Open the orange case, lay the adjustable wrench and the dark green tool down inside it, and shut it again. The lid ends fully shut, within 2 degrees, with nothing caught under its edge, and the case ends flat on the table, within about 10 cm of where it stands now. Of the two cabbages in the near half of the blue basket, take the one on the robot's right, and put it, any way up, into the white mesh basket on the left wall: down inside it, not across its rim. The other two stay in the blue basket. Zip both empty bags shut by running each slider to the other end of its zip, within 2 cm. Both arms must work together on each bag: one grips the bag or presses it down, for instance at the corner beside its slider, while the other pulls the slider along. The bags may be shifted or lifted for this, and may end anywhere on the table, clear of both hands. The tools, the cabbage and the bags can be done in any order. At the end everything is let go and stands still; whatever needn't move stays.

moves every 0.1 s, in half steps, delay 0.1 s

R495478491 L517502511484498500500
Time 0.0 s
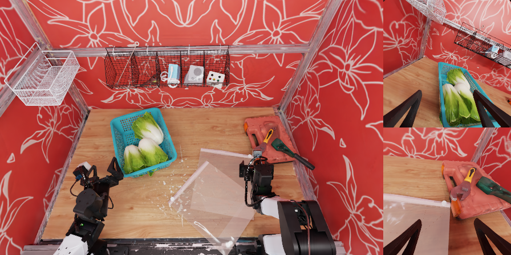C552 R571710362515544588599487490094 L414676346486504599592463515095

R488458484 L531502523468496499500
R498438486490494496500 L543498533458494498500
R507432493481490493500 L540498532454488497500
R520444503465484489500 L534512528448486498500
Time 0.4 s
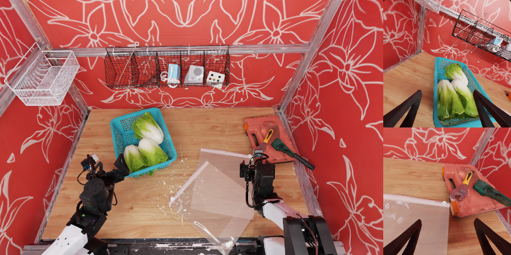C552 R570703361514544589599487491094 L421675350488518598592465518095

R526464502452478484500 L531520523445484500500
R525482496444472483500 L529520521443484499500
R521488493440468483500 L530524517443484499500
R526500490440466485500 L532526515445484500500
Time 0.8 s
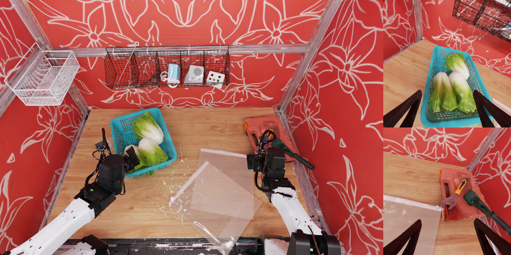C552 R576692364513556582598479500094 L429676357484544588591472530095

R534504487440466485500 L536532516443486499500
R547512483442466485490 L542548517443486501500
R553514482444466485490 L548554518443488501500
R533514481459472490494 L534546503458490500500
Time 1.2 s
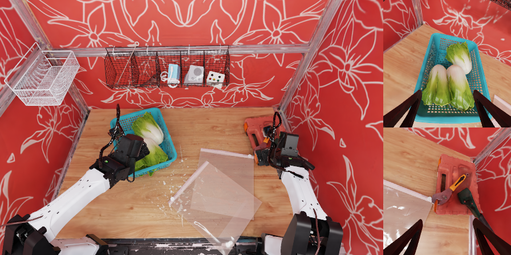C552 R585690366509575565595473518088 L438679364480565573589481541095

R533512481461472492492 L534546503458490500500
R537508483461472492493 L538544506458490500500
R537500494469476493500 L539536512464492498500
R546502493467476493493 L543546513460494500500
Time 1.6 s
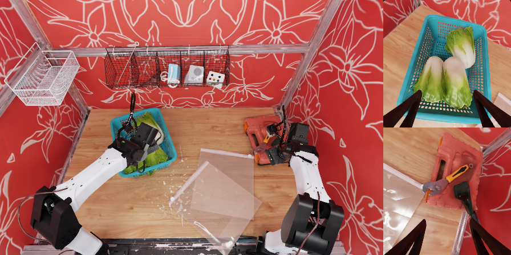C552 R593692366508586551590472533078 L445685368478578558587490547095

R547504485461474492493 L543550509455492501500
R542502488467478493495 L539540510462494500500
R551504486463476490492 L519532493471494502500
R554506480457474489493 L498520473479496503500
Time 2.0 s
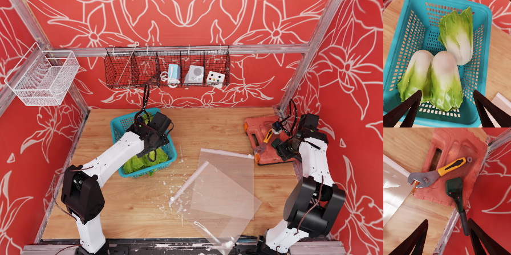C552 R601692367508592539585474545069 L453691374478587544586496550095

R545502485465480491500 L492504474487496504500
R543506480463482492492 L496500485493498503500
R535506471462482494492 L498500490
R540502478465482493500 L499500492
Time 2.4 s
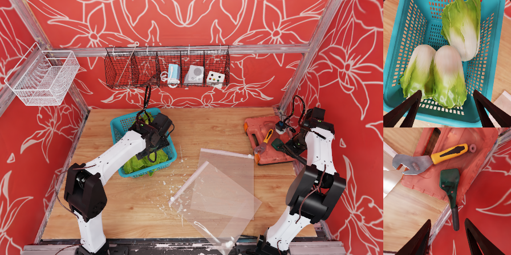C552 R609692368510596526579477556059 L452692372477589539586500551095

R534506477470486495500 L499500494
R522512473472488496500
R516514476476490498500
R513516480480492499500
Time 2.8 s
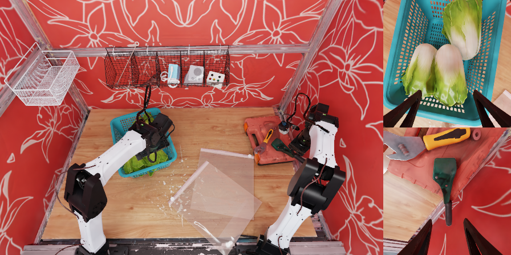C552 R615692368513598517575479563057 L452692371476590538586501552095

R515516482482494499500
R515516484484494500500
R514514486484494500500
R512512488486494500500
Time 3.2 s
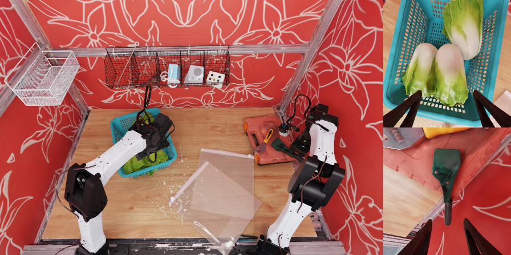C552 R617695368514598512572482567057 L452692370476590537586501552095

R508508485488496500500
R504504484490498500500
R502502486491500503500
R502502486491500503500
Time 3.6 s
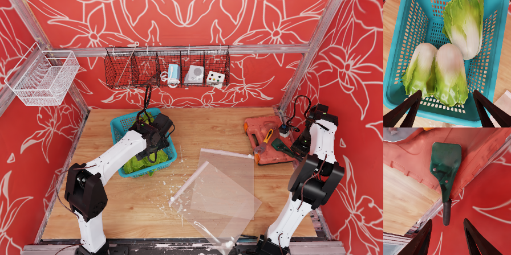C552 R618696368514598510571483568057 L452692370476590537586501552095

R502502486491500503500
R500502486491500503500
R500504488493500503500
R499502492
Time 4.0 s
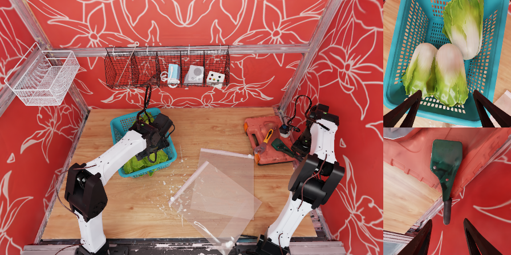C552 R619696367514599508571484568057 L452692370476590537586501552095

R499502496
hold
hold
hold
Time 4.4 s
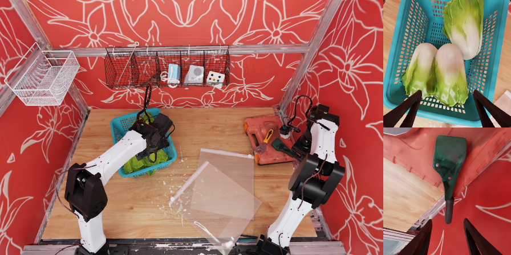C552 R619696366513599506571486569057 L452692370476590537586501552095

hold
R506524503 L496520516502498500500
R513548506 L492542527500494500500
R515566506 L489560535500494500500
R515572508 L482570536498494500500
R513568510 L477566531
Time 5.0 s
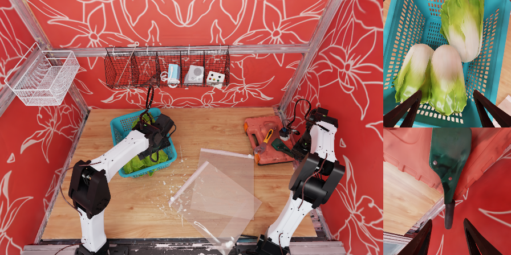C552 R620702366513599505572487569057 L453698374475589538585501553095

R510560514 L478558527
R508540511 L485538518
R507524509 L488536514
R503512507 L490536515
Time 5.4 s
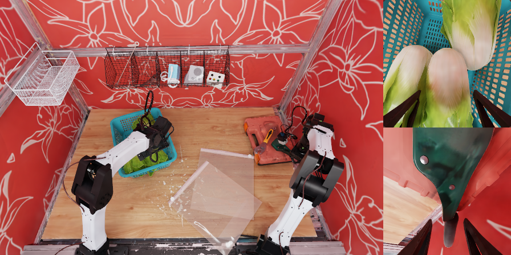C552 R621709367513599505571487569057 L450705378474589537583501555095

R500510502 L486540512
R498510500 L487536506
R498510498 L489532504
R498506498 L491526503
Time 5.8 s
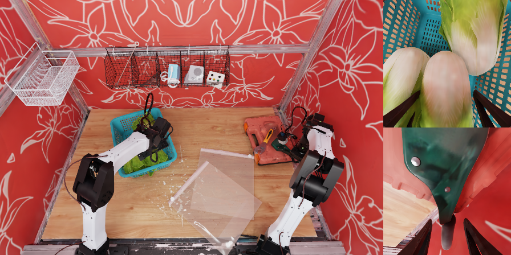C552 R622710367514599507571486569057 L449709380474589538583500555095

L491528503
L488532502
L488534502
L488532500
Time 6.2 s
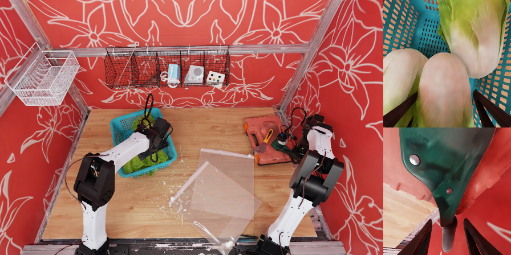C552 R622711367513599506571486569057 L449711381475589539584500555095

L490526498
L493520495
L493518493494502499500
L493518493494500499500
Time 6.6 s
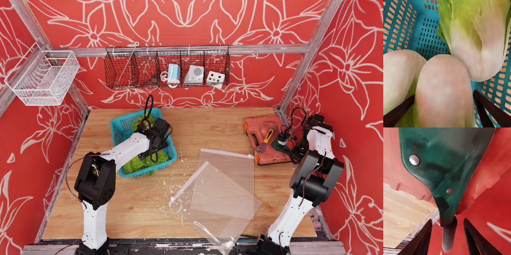C552 R622711367513599506571486569057 L448712382475588539584500555095

L491518493494500499500
L493514493494500499500
L493512493
L495510493
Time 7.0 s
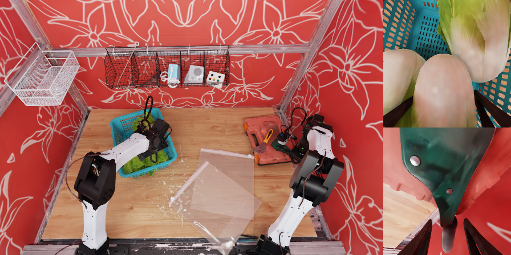C552 R622711367513599507571486569057 L448713382476589539584499555095

L495508493
L495506493
L495504493
L497504495
